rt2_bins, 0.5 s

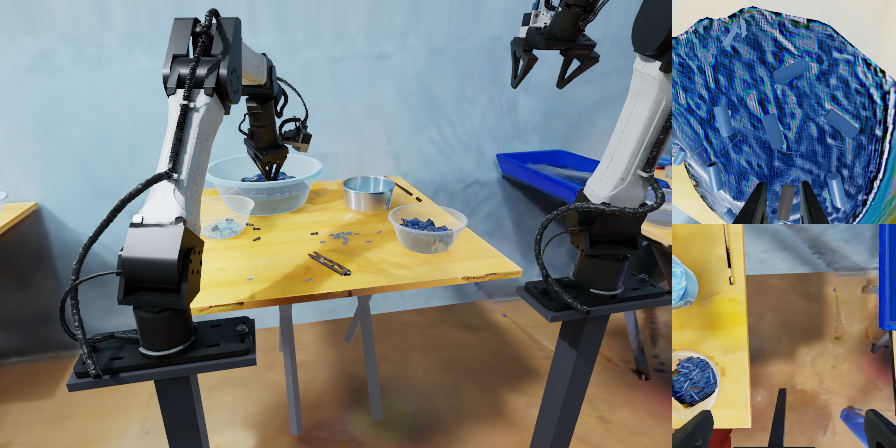R 273 -355 296, 43 1 -90, -3 -100 -2, 94. L 502 151 76, 29 -7 -95, -89 -39 -24, 21. Camera -441 190 346, 90 -19 -39, -21 -98 0

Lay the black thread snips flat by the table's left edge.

0 128 128 128 128 128 128 0 118 131 168 128 127 128 199
